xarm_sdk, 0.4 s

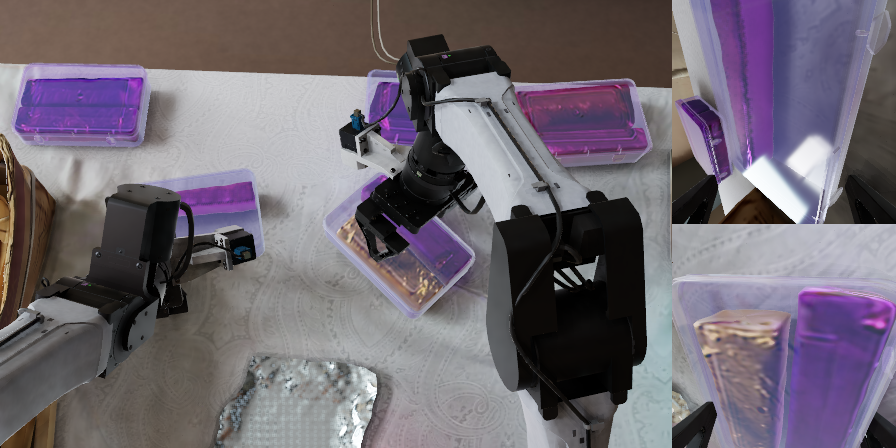R 390 -91 43, -20 17 -96, 71 -66 -26, 95. L 361 199 47, 62 16 -77, -76 -14 -64, 95. Camera 61 -27 816, 40 2 -92, 5 -100 0
right.set_servo_cartesian([389.8, -91.3, 43.1, -164.7, 0.8, 47.3])
right.set_gripper_position(850)
left.set_servo_cartesian([360.8, 198.5, 47.3, -140.4, 1.9, -78.0])
left.set_gripper_position(849)

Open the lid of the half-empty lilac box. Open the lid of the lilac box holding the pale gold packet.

right.set_servo_cartesian([375.0, -81.2, 83.4, -163.7, 0.6, 46.4])
left.set_servo_cartesian([378.4, 200.2, 87.9, -139.6, 1.0, -78.2])
left.set_gripper_position(850)
